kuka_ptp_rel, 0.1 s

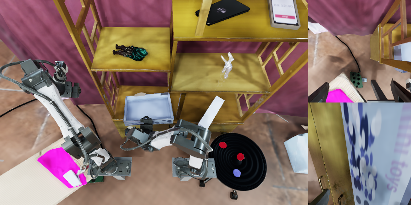R joints 69 99 38 2 47 -36, 232 42 28, 81 7 -59, 59 -1 81, 91. L joints 40 89 111 -89 19 37, 275 381 312, 49 -1 -87, -1 -100 0, 92. Camera -163 -16 983, 49 1 -87, 2 -100 -1

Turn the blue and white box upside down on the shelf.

R: PTP_REL {A1 0.33, A2 2.57, A3 -2.18, A4 9.78, A5 3.28, A6 -4.12}
R: GRIP(91.8)
